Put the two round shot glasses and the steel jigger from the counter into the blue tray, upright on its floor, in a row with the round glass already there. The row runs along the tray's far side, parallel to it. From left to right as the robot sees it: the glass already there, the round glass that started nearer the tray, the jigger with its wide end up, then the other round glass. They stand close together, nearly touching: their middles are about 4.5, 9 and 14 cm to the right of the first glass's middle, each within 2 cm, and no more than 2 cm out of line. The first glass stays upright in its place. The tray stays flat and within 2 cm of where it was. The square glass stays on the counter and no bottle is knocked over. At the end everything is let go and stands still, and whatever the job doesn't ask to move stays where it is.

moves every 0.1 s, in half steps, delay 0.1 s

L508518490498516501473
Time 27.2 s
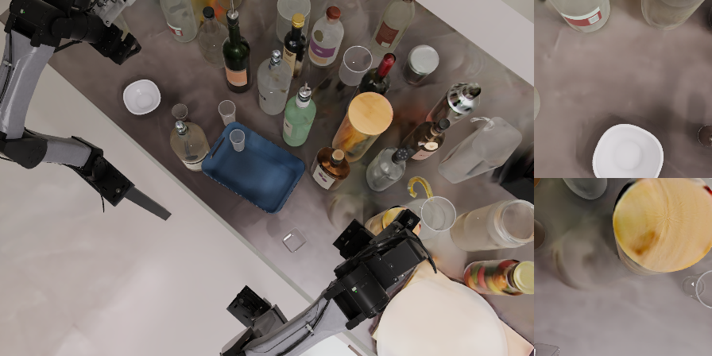C578 R559729267530589535576500435092 L423728383530587539577502436092

L515536479498534501473
L523548469498548501486
L532540463503558495500
L536530462506562492500
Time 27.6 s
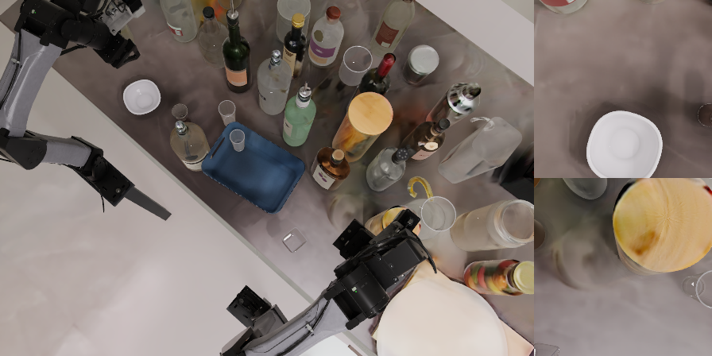C578 R559729267530589535576500435092 L423736380530591530569501427066

L537528461508564490500
L540532463506566490500
L541534460506568490500
L543536460506568492500
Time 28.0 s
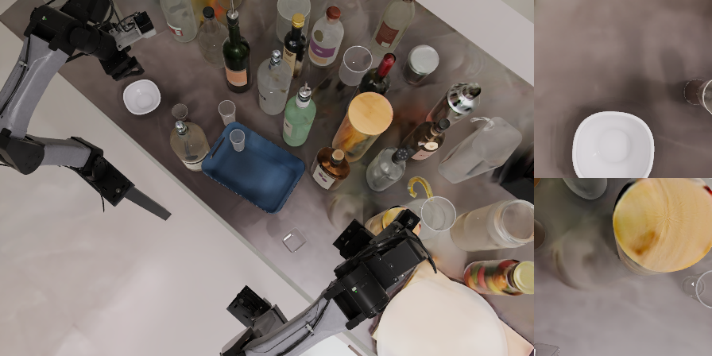C578 R559729267530589535576500435092 L426745376536591519548500412066

L541536458506568492500
L541536458506568490500
L539538459504566491500
L536538462502564491500
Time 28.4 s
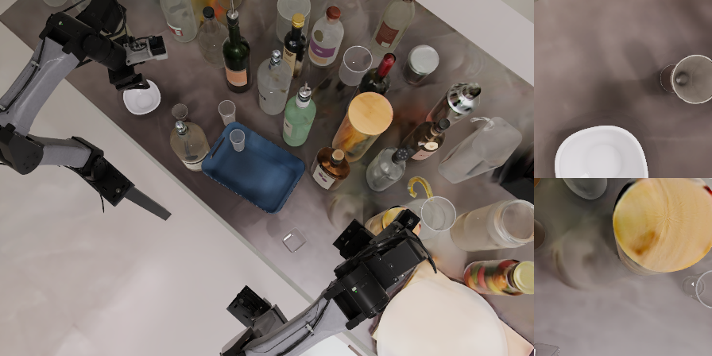C578 R559729267530589535576500435092 L430753371540592508520500402066

L534534464502558491500
L529530470500550492500
L525518475498536492500
L523514477498530492500
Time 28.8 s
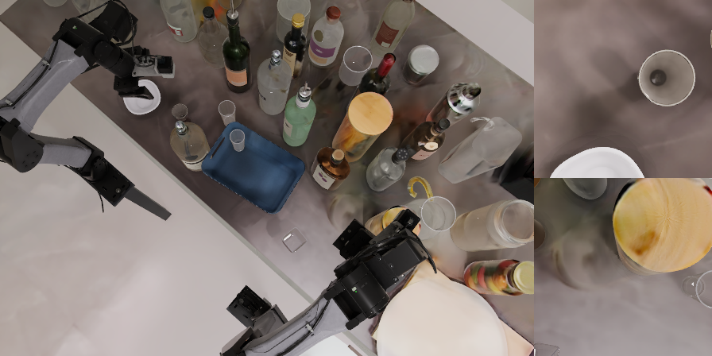C578 R559729267530589535576500435092 L434759367540592499496501400066

L521512478496528493500
L520516474496528493500
L518516475495526495500
L518514475495524495500
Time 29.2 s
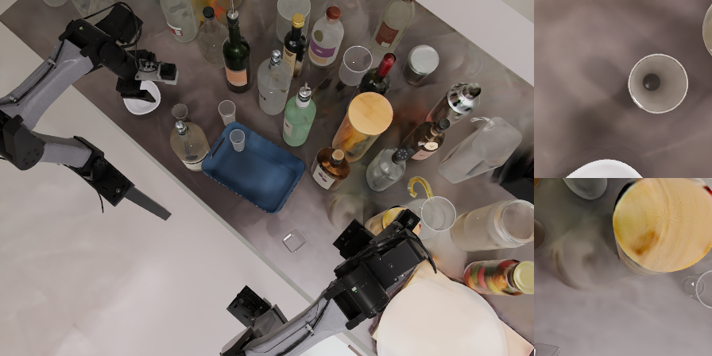C578 R559729267530589535576500435092 L435762366540591496486502401066

L518512475495524495500
L516512475494522493500
L513508478492518494500
L511504480492512494500
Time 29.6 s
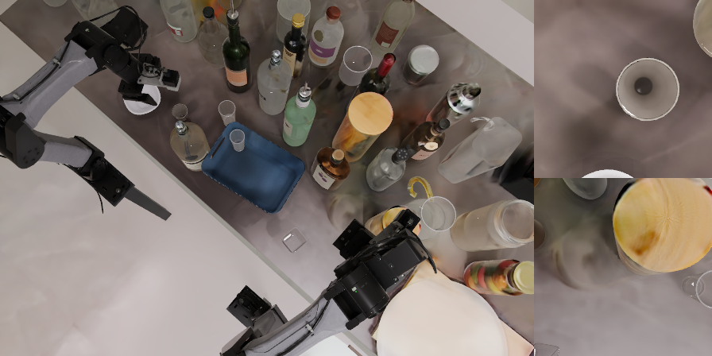C578 R559729267530589535576500435092 L436764365539592493478503403066

L512500482492510494500
L510498481492508494500
L510498481492508494500
L510498481492508494500
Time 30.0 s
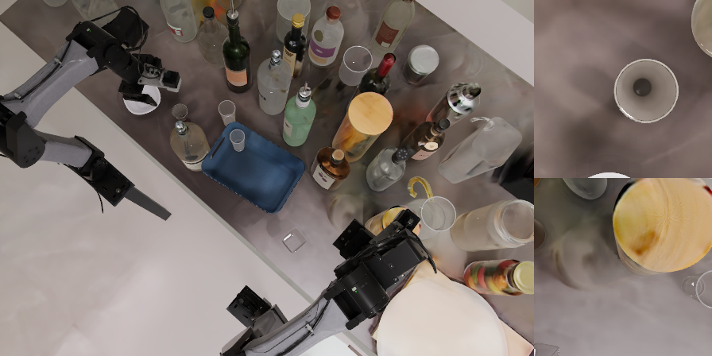C578 R559729267530589535576500435092 L437764365540591493476503403066

L508500483493506496500
L505500486493504498500
L502502491
L498502494
